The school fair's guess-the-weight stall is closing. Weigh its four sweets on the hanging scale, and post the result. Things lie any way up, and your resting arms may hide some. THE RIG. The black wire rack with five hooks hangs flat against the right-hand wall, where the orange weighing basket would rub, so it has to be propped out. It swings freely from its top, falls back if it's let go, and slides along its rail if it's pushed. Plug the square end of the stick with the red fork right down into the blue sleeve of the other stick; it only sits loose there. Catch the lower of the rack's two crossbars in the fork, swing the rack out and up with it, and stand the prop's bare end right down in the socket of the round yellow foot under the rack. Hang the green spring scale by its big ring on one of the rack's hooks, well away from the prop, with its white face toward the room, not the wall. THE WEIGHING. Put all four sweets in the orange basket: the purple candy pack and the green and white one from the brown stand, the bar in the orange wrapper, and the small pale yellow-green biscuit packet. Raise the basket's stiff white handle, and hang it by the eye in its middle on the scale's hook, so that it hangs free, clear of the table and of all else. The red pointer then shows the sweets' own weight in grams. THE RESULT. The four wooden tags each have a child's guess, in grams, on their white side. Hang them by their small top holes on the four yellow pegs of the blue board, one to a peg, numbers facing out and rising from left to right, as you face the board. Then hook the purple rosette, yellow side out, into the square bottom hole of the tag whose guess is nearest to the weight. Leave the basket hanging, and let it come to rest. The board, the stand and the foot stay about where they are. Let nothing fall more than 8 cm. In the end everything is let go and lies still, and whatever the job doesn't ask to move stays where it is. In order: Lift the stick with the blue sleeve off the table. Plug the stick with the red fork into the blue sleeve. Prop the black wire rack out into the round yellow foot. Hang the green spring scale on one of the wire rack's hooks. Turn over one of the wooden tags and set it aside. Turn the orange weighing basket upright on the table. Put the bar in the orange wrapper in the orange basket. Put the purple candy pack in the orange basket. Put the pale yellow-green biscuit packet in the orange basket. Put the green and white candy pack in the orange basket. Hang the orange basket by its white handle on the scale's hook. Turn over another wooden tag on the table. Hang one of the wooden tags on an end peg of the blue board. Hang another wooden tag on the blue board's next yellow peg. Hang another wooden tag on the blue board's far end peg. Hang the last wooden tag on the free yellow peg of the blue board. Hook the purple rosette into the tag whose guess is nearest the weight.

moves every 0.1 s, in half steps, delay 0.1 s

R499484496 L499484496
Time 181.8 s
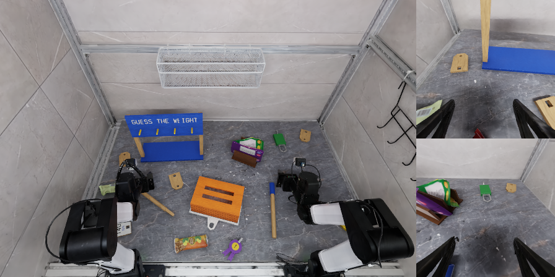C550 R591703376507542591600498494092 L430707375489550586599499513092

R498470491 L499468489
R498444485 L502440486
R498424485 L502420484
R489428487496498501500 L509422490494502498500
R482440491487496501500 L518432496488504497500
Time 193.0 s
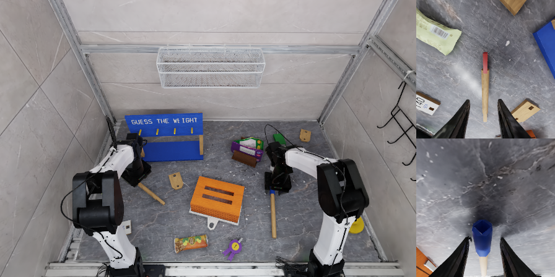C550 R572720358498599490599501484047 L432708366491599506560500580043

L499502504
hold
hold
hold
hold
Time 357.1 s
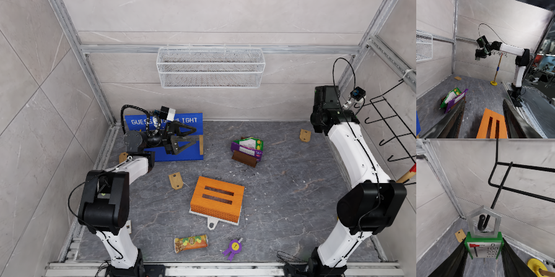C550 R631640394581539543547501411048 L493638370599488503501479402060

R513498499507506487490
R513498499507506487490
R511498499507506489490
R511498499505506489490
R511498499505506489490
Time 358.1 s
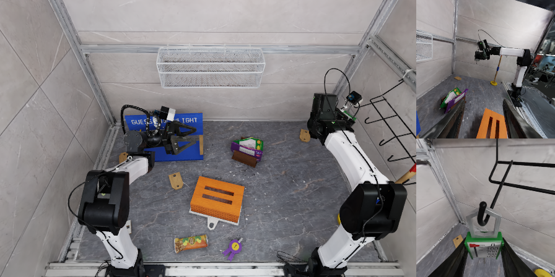C550 R632642395585529545547501412048 L493638370599488503501479402060

R511502499505506489490
R511502499505506489490
R511504499505504489490
R511506499504504491490
R509506498504504491490
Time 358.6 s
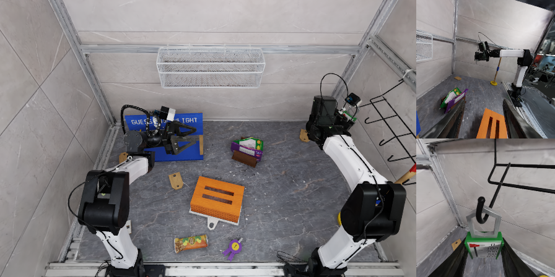C550 R633642395586523545546502411048 L493638370599488503501479402060

R508506500502504492490
R508506500502504494490
R508506500502504494490
R509508498502504494490
R509508498499504496516
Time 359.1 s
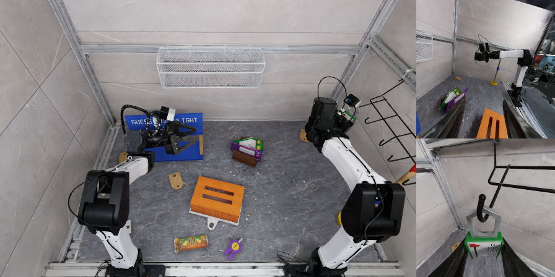C550 R633642395587519546546502411048 L493638370599488503501479402060

R507508498499504498516
R507508496499504498515
R507510498
R507510498
R504508499
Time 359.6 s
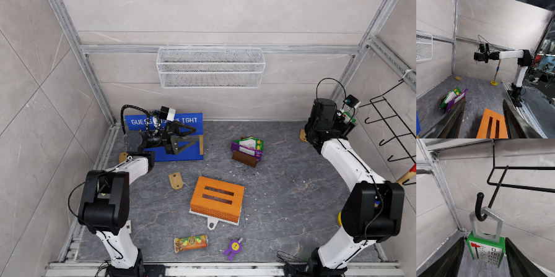C550 R633643395588517545545502411062 L493638370599488503501479402060

R502506501
R500508500
R500508500
R499506502
R481500495
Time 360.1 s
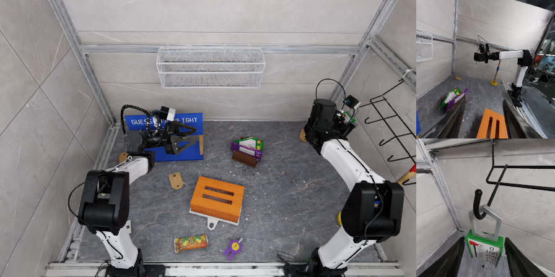C550 R634643395588517545545502411062 L493638370599488503501479402060

R460496487
R448494478
R441492472
R451488466
R466488466
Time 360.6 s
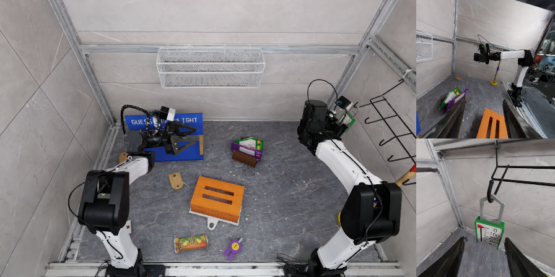C550 R625642393587517546546501411062 L493638370599488503501479402060

R478492474
R481496478
R480496480
R478494482
R478490482
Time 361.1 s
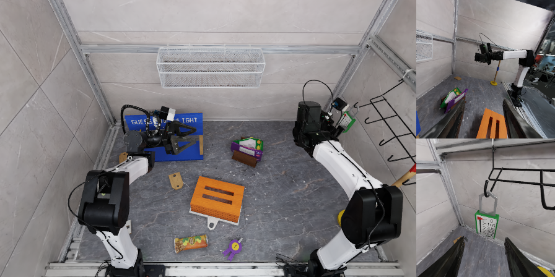C550 R621642390588517544545500411062 L493638370599488503501479402060

R480488480
R480486480
R486484484
R489484487
R495484488
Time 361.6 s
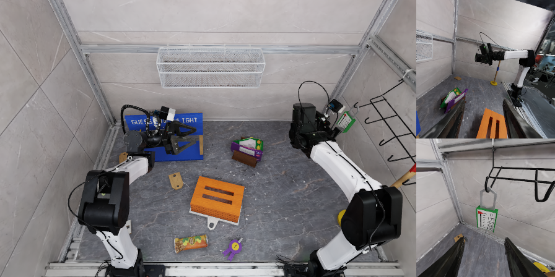C550 R619643389588518544545500411062 L493638370599488503501479402060

R496482491
R496482491
R494482492
R496482493
R497486495
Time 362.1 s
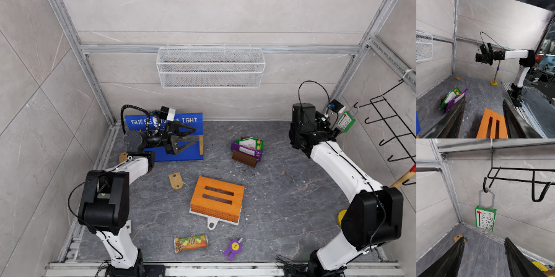C550 R618641388588517544545501411062 L493638370599488503501479402060

R501496498
hold
hold
hold
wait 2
R493528517491494504514
